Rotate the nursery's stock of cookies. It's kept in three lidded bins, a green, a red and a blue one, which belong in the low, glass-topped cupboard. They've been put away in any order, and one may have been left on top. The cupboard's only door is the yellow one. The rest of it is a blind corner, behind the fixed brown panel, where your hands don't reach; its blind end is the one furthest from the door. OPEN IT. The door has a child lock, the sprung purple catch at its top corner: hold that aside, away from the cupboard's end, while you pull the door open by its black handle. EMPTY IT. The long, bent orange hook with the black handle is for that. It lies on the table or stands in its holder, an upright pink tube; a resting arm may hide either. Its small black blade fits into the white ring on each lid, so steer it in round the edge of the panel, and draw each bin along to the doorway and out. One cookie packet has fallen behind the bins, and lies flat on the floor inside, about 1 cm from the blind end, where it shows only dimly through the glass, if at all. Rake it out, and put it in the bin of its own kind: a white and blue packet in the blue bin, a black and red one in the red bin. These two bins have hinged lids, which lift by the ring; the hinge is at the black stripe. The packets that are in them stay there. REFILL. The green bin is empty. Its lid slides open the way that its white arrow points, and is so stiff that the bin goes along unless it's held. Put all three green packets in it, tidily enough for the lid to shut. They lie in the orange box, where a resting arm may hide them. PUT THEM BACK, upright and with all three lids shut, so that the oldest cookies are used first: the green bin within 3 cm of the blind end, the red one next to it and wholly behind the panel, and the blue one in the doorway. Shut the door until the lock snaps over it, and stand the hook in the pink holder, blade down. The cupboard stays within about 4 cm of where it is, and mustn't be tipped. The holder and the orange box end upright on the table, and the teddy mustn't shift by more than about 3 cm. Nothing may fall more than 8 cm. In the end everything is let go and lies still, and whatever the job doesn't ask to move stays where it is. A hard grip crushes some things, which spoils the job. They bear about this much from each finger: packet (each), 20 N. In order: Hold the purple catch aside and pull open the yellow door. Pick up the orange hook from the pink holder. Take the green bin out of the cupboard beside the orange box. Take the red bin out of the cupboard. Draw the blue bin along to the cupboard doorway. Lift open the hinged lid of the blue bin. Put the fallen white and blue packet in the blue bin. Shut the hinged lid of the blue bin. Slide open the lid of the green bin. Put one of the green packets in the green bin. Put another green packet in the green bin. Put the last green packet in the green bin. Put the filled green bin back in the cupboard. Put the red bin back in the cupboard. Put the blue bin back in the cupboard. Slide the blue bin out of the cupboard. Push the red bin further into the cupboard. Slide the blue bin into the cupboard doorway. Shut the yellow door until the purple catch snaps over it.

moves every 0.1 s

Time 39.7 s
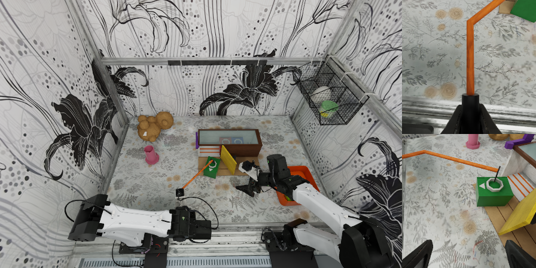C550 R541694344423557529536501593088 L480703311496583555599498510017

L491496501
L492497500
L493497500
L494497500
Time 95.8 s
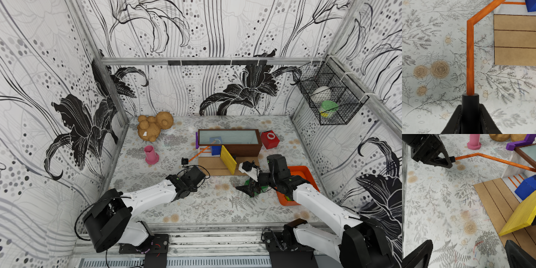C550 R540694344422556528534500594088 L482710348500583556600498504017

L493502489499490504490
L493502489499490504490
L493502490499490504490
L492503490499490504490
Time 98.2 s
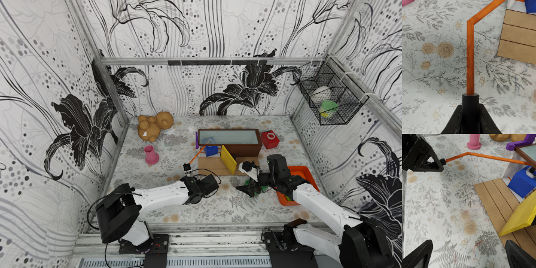C550 R540694344422556528534500594088 L485708341486583554597500524016

L499502499
hold
hold
hold
L501501499
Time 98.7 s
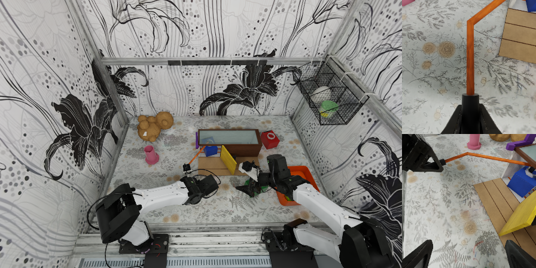C550 R540694344422556528534500594088 L485709341486583554597501524016

L500501497500499499490
L500503492
L499504488500500500490
L493504480499502500490
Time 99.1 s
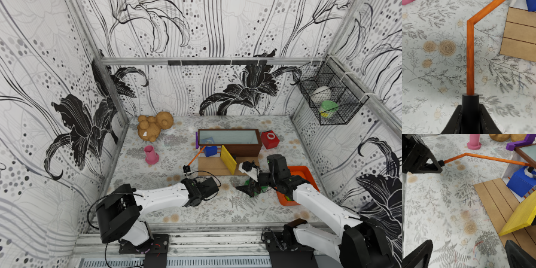C550 R540694344422556528534500594088 L484710339485582555597501524016

L487503475498505500490
L483501470497506500490
L483501468497506500490
L486501468497505500490
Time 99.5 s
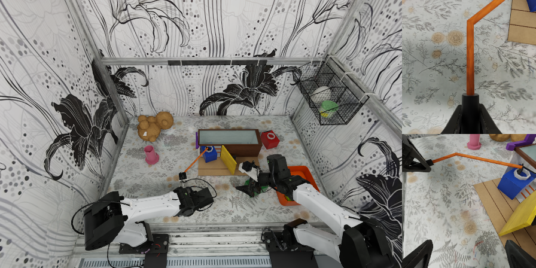C550 R540694344422556528534500594088 L479710331489582556598501518016

L486501468497503500490
L488500470497502500490
L488500472497501500490
L489500474
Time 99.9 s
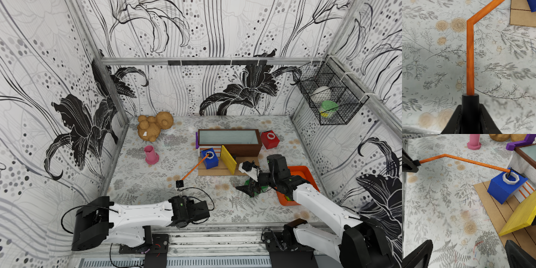C550 R540694344422556528534500594088 L477710322492582556599501513017

L490500476498500500490
L492500477
L493500479
L494500479498498500490
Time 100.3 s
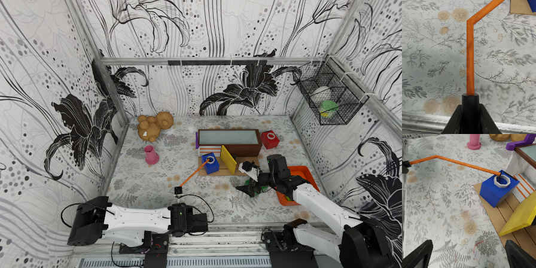C550 R540694344422556528534500594088 L476710315493582556599501511017

L495499480498498500490
L497499483
L499499486498499500490
L500499491
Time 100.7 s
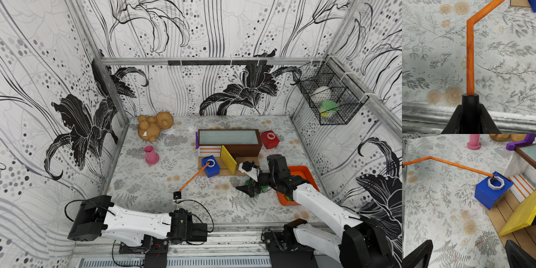C550 R540694344422556528534500594088 L476710311494582557599501510017

L500499494
L503498497
L505498499497500500490
L506497501
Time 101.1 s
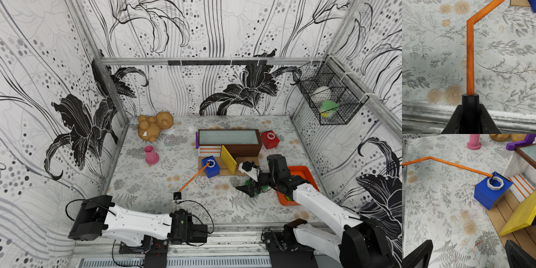C550 R540694344422556528534500594088 L476710311493582557599501510017

L507496501
L505495500497500501490
L504493498
L502488497
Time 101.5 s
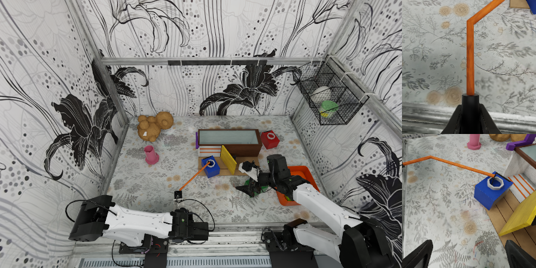C550 R540694344422556528534500594088 L476709312493582557599502510017

L500484497497500501490
L502480497
L505477498497500498490
L504482498497500498490
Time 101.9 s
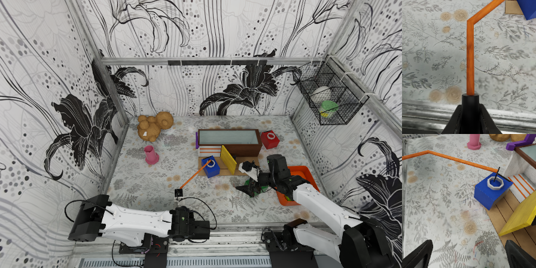C550 R540694344422556528534500594088 L477705312493582557599501510017

L501489497
L499494497
L500495497
L502495497
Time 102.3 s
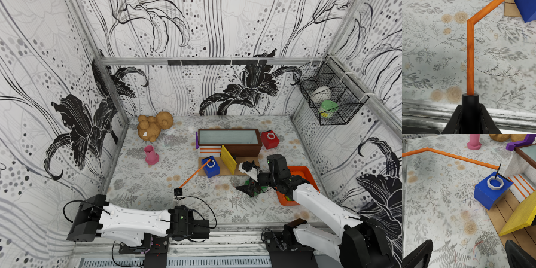C550 R540694344422556528534500594088 L477703312493582556599501511017

L502496497
L502496497
L501498498
hold
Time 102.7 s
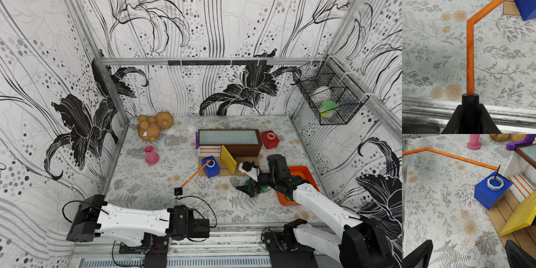C550 R540694344422556528534500594088 L477703311494583555599501510017

hold
hold
hold
hold
R498500505498505499500 L499500503501498500490
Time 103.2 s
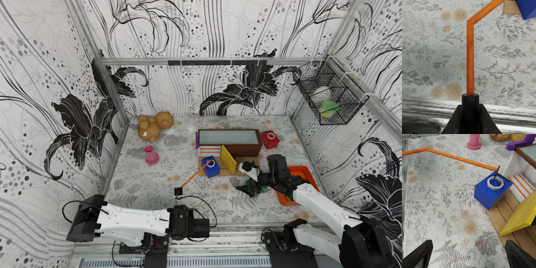C550 R541694344423556529535500594088 L477703311494584554599501510017

R496500509496510497500 L498500505501496500490
R485496514495515495500 L495501511501492499490
R477491519494519494500 L492503516501489499490
R475491523492523492500 L490509520501487499490
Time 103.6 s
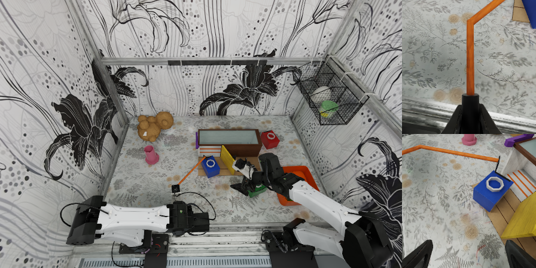C550 R534693346429562532542502591088 L475702315489584554598500520017

R479494527491528491500 L490515520501487499490
R484501528489531489500 L487523519500488500490
R487508526488532488500 L484528518500488502490
R487512529487530487500 L490521512500493502490
